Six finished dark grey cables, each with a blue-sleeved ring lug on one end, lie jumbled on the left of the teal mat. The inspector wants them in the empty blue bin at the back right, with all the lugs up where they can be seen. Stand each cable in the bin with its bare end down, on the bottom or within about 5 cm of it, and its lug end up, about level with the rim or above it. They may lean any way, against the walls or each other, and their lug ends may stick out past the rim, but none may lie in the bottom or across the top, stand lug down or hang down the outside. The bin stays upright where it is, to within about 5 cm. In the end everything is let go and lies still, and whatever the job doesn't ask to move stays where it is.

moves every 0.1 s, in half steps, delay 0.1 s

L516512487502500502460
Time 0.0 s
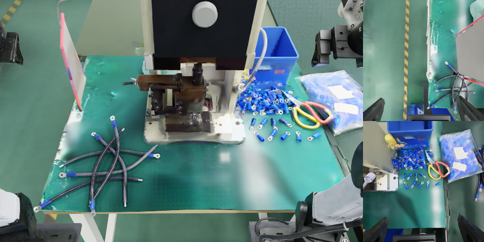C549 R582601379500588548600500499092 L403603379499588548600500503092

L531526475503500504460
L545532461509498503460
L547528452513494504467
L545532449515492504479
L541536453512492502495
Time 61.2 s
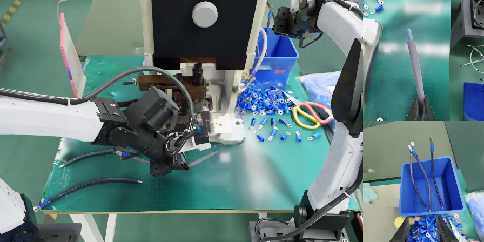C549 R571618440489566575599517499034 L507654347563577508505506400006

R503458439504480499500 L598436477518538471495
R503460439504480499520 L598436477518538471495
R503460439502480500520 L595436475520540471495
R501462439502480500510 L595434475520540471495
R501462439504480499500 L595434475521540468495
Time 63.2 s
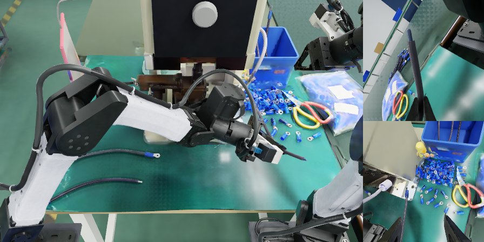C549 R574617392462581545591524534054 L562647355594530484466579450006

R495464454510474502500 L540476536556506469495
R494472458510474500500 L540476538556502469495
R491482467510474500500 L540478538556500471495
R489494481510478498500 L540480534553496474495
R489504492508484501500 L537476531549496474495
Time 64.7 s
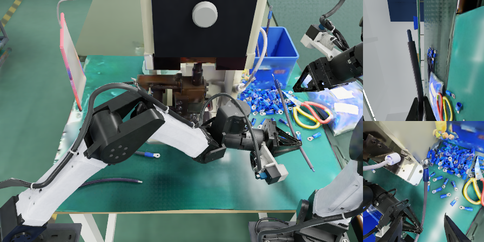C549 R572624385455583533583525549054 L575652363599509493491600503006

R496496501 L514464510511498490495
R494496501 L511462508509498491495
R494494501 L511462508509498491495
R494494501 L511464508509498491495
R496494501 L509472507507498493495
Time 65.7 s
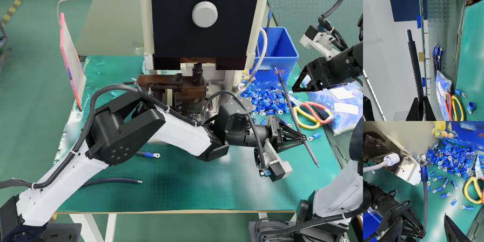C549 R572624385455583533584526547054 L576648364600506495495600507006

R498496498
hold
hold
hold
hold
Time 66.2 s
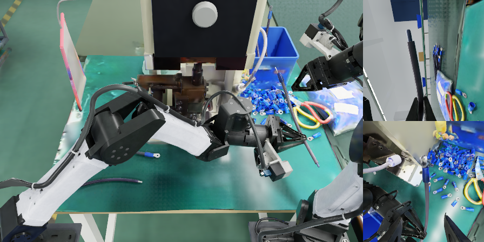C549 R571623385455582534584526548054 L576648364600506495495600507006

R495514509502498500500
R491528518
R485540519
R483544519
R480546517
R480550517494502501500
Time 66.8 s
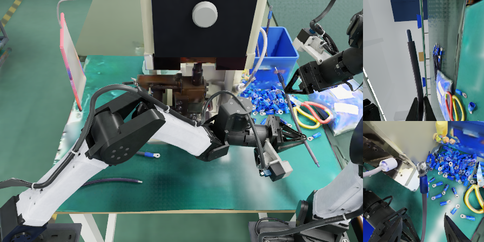C549 R568629389454581537583524551054 L576648364600506495495600507006

R484548513492502501500
R487544510492502499500
R493536509492504499500
R497532507491504497500
R503526504491504497460
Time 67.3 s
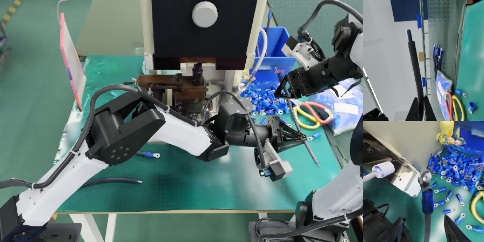C549 R565635392453580537582524551054 L576648364600506495495600507006

R504522501491502497460
R507518503491502497468
R502516500492502499486
R498514498492500501493
R498514498492500501494
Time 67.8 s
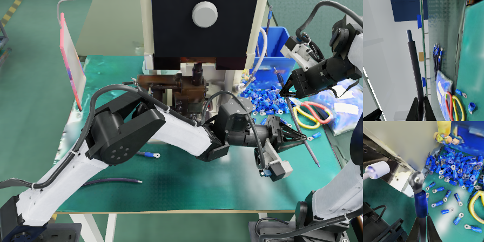C549 R565636392455581537583522551008 L576648364600505495495600507006

R498514498492500501494
R500510500494500501494
R500506500 L500496500
L500494500506500499530
L500492502506500499530
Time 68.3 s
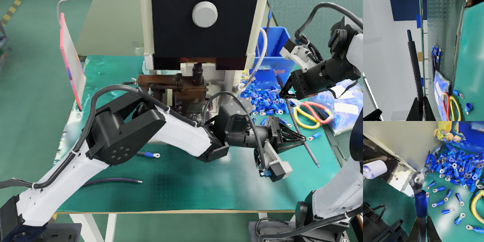C549 R565638392455582534583525550008 L576649364600506495494600506015

L500492502504500499519
R505490505 L500492502
R505490505506502499494 L500492500
R505490505 L500492500
R505490505 L480492501
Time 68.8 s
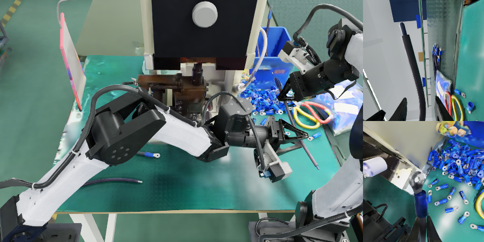C549 R565639392454583532583527549008 L576649364600506495494599508034

R505490503 L458492504
R504482516508502497494 L432494504
R505474530512502496494 L418492508494498503500
R506462552517506493494 L411494514486492512500
R508454568521508493494 L409496514477488520500
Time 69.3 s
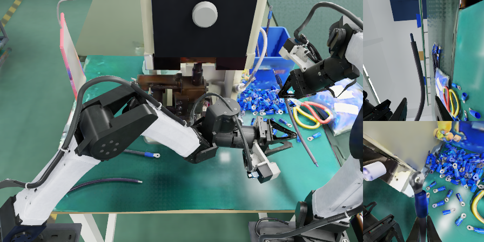C549 R565635395456581538584522550008 L565648364600508497493599507034

R505456572519510491494 L412496509471482525500
R507464574515510492494 L412498509468478527500
R508468576513512492494 L415502513466474527500
R510466577515512494494 L414506517466470527500
R510464577517512493494 L414508517465468526500
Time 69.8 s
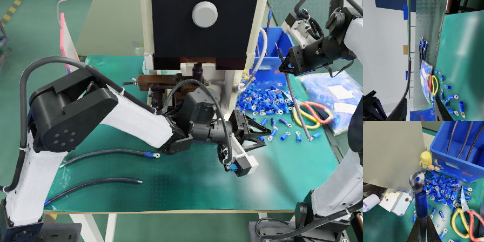C549 R566625411462576553587510548008 L549645363596527504474596488034

R508464578517512493494 L413510515465466526500
R508466578517514491494 L411514516465464526500
R508466578515514492494 L411514514465464526500
R510466577515514492494 L409516512465462526500
R510466579517514493494 L408516510465462526500
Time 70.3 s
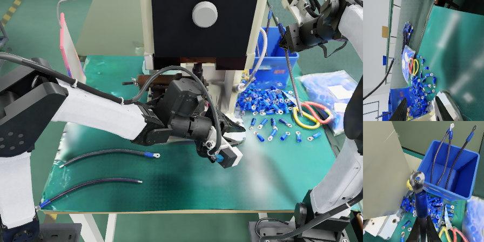C549 R567616426470569566590499543008 L533645363587546516461585464034

R510466579519514493494 L406516510467462525500
R510468579519516493494 L406516508467462523500
R510468579519516493494 L406518506467460523500
R510468579519516493494 L406520504467460523500
R510468581519516493494 L405522502469460523494
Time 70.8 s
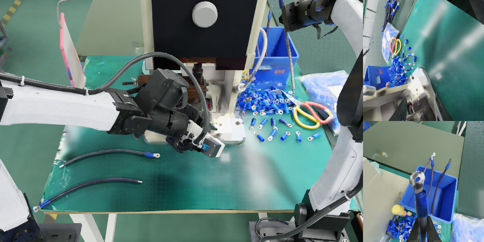C549 R569607441477557579593489535008 L515644363573565522458568440034

R510470581519516493494 L405522502471460523494
R511472583519518493494 L407522498471460523500
R511474583521518493494 L407522498471460523500
R511476583521518493494 L409520498471460523500
R513478583521518495494 L411516497473460520500
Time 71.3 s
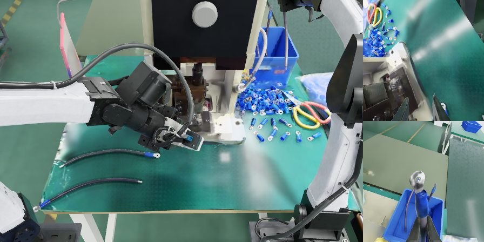C549 R569598458485543589595480525008 L497646360555580523463548421029

R513482585523520494494 L415510499477460520500
R513486587523520494494 L417504499478460517500
R513506587521522495494 L419502498479458519500
R513522587519524495494 L419498500479458519500
R515556571510524497494 L423496500480458517500
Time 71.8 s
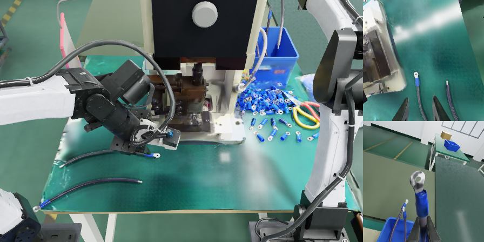C549 R570593475496524597596473511008 L478648357534592519476528407029

R514580554502524498494 L423496500482458517500
R516592536495524497494 L422500496481460519500
R514606526491524497494 L422504496481460521500
R513626518486522498494 L424510493481460521500
R513642516482520499494 L424514491481460523500
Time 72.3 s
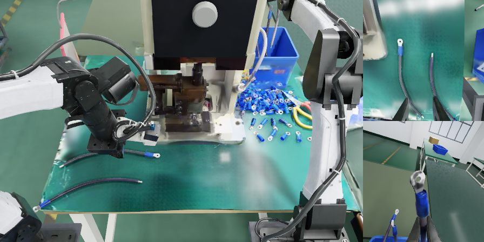C549 R572603482507519598596472499008 L462649354515598511495512401029

R512638510482518499494 L434524494483464521500
R511624506484516498494 L447532496485470519500
R509606503486514498494 L454540493484476517500
R506582501488512498494 L464540487484482517500
R504576501490510500494 L472548486484488515500
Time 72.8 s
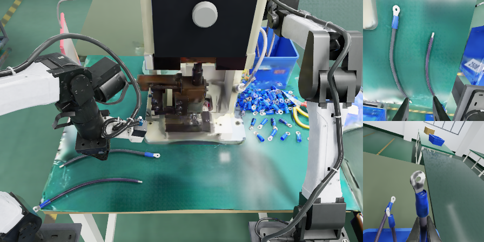C549 R573618483514525596595471494008 L454651354507600507510506401029

R502574500490508500494 L480548487486492512500
R502578500490506500494 L480550487486492512500
R502578500488506500494 L484546490487494510500
R502576502488506500494 L484544490489494510500
R502572500490506500494 L484542490489494510500
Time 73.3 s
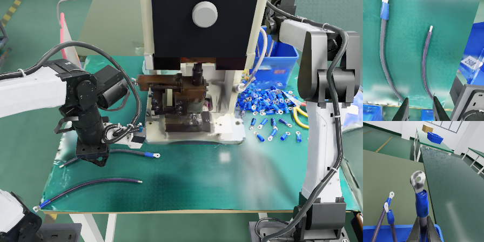C549 R574622482515525596595471492008 L452656353503600503511502401029

R500572500490504500494 L484542490489494510500
R500572500488504498494 L486540490489494510500
R500566500490504498494 L484534490491494509500
R500560500490504498494 L484530490491494507500
R500556500490504500494 L484526490493494507500
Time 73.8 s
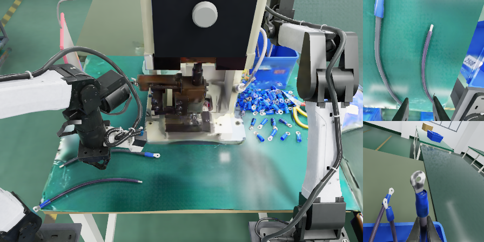C549 R574625482516525595595471492008 L452658353502600502512502401029

R500554500490504498494 L486524490491496507500
R500554500490504500494 L486524490491496507500
R500554500490504500494 L486524490493496507500
R500548498492504499494 L487520492493496505500
R500530498494502499494 L491510495496496503500
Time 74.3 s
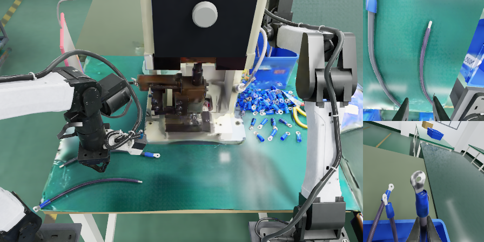C549 R574631482517529594595470492008 L451661352500600499513499401029

R500508500 L496504499
R502494500
R500492500
R500492500
R500492500
R500492500
R500492500
R500492500
R500492500
R500492500
R500494500502500500528 L500518502
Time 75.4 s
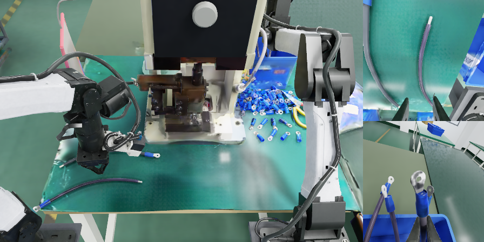C549 R574632482517530594595470492008 L450661352499600498514498401029

R500492500502500500528 L499536504
R500494500502500500519 L496548501
R500494500 L494552499496502503500
R499488492 L495552497
R497482482 L495552497
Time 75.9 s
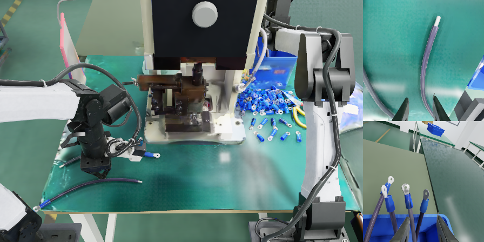C549 R574633482517530594595470492034 L451672353500600499515499401029

R495476468 L495544495498504502500
R492462461 L495536495
R489442455 L497524496
R489434453508500501500 L500518498
R492442451504500501500 L500510498498504502472
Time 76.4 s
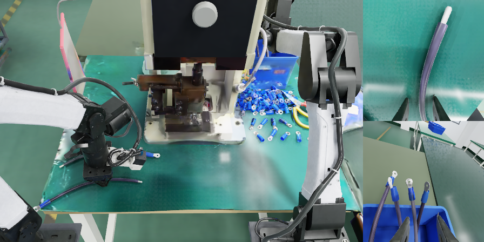C549 R572630476517531594595469493034 L450678352500600499515499401029

R496452448501500504500 L500508498498504502472
R498462446495498505500 L497508496498504502492
R500468445493496507500 L497508496496504503494
R498470446491494509500 L497508494496504503494
R499472443490492512500 L499508496496504503494
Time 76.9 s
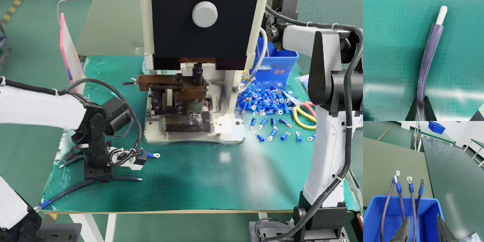C549 R572624466516535592596471495034 L450678353500600500515500401007

R499474443490492514500 L497480496
R499474443490492514500 L497454496
R504476445490492516500 L510428502502508500495
R506478445488492516500 L534408521513512490495
R506480445488492516500 L556406524520520483495
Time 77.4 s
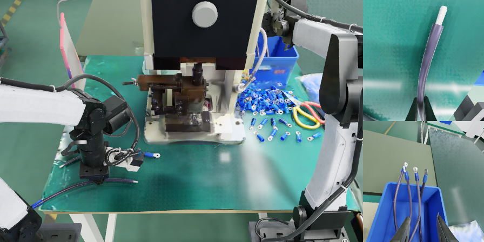C549 R571620455509545589597478502034 L449671351497600495515496401007

R503482443488492516500 L569414516522530483495
R503482443488492516500 L580424508523536480495
R501484443488492516500 L584430505523538478495
R501484443488492516500 L587434503523540478495
R501486443488492516500 L591436502525540476495
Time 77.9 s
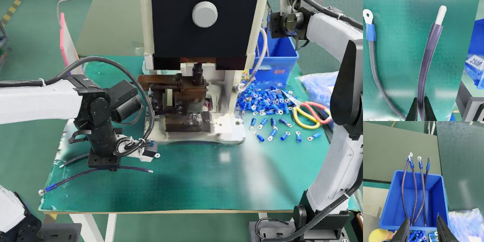C549 R571617444501555584599486507034 L461661351506600506496506400007

R499488443488492516500 L595436502526540474495
R499488441488492516500 L595436500526540474495
R499490441488492516500 L597438499526540474495
R499490441488492516500 L599438497528540471495
R499490441489492518520 L596440495528540471495
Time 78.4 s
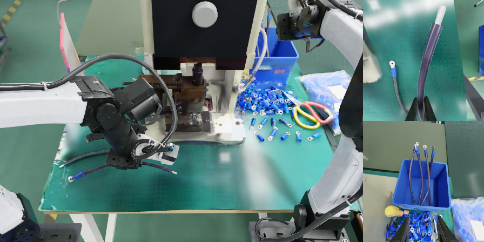C549 R571615432493563577599496513039 L481654351526595517474524407007

R497490442489492518520 L596442491526540474495
R495490442488494516509 L596442489526540474495
R495490442488494516500 L597444487528540473495
R496490444488494516500 L597450485527540476495
R498486446491494518500 L597456483527540478495
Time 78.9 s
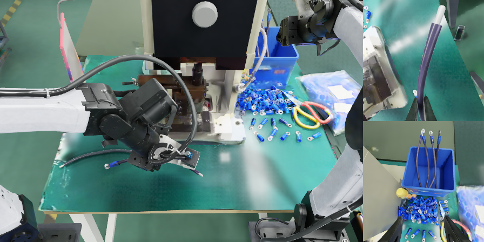C549 R571614422486569571599504515054 L496648349545586523461542418007

R496484446491494518500 L596458481527540476495
R496480446493494517500 L596456479529540475495
R494478446493492517500 L593460476529540475495
R494476446495492517500 L593464472529540475495
R492474449495492517500 L591468470529540475495
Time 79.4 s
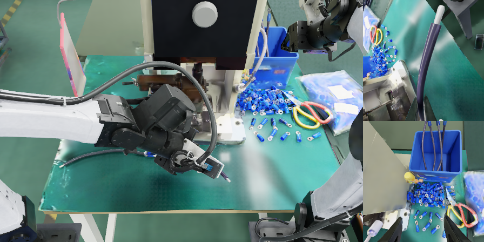C549 R571614411478575563598515516054 L515643348565572526455563437007

R492472449496492515500 L590474466529540477495
R492472449496492515500 L585480463529542479495
R492470451498492514500 L585484461529542479495
R490468451498492514500 L581484463531542479495
R490468451498492514500 L580484466533542479495
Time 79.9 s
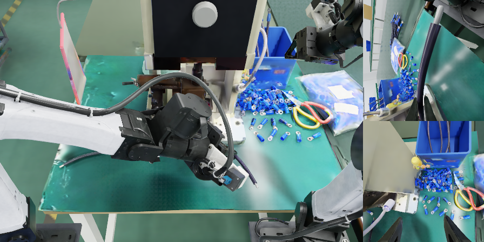C549 R570613398470579554595527514054 L534639345583551523459583463007

R489470453498492514500 L577486474535540478495
R491472453498492514500 L576486480537538478495
R489474453498492514500 L571486491539536478495
R489476453496492515500 L569480502543534475495
R485484456496492515500 L565474514545532475495
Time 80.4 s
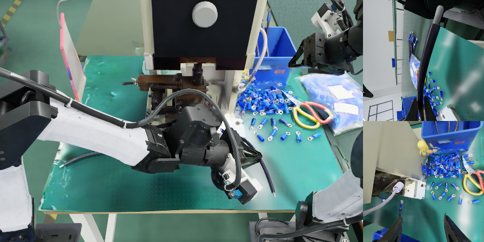C549 R569613388463580546593536512054 L546640345592535516467594487007

R483492458494492515500 L559474527547526475495
R481508468492492515500 L555476532549524474495
R483524478490494514500 L553480528549522474495
R486526486492494511500 L541482514538518482495
R487530494491496509500 L534484513534516485495
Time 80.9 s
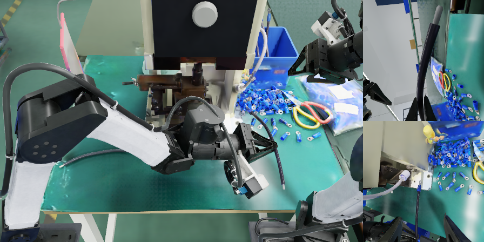C549 R566615383457581540590542511054 L554641354598516513482597515007

R488530500493496507500 L534476513534514483495
R486534504493496507500 L535474517533512481495
R488528504493496505500 L528482510526510486495
R488526504493496505500 L525484506523510488495
R491526505493498505500 L525480504523510488495
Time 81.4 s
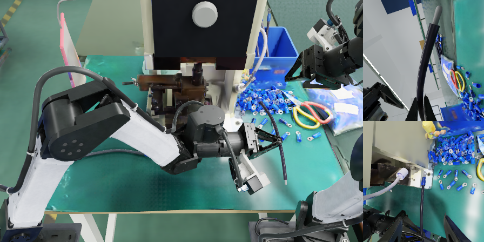C549 R566618383456581538589543512054 L558641357599507511490595530007

R491530507491500505500 L524476509522510486495
R491530507490500503500 L522478509522508486495
R491530505490500503500 L522482509522508486495
R493530505492500503500 L523482507520508487495
R494524501492500503500 L519484503515508492495
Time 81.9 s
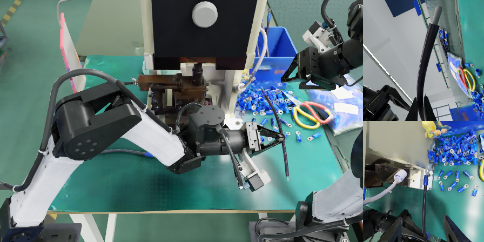C549 R565621385456581538589543511054 L561641360600500509497592540006

R496520499492500503500 L516482500511506494495
R496516499492500503500 L514476496509506495495
R496516499492498503500 L514476496509506493495
R496516499494498503500 L514478496507506495495
R495514497494498503500 L514478496507504495495
